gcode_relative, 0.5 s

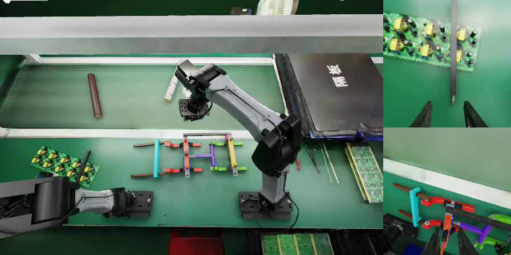R 294 28 160, -7 27 -96, 18 -94 -28, 24. L 17 503 76, 44 -2 -90, -12 -99 -4, 41. Camera 3 5 773, 38 2 -92, 1 -100 -2

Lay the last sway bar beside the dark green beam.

T1 G91 G1 X-0.2 Y-0.2 Z-0.3 A0.0 B0.0 C0.0 S24.0
T2 G91 G1 X0.4 Y0.0 Z0.0 A0.1 B0.1 C0.2 S42.3
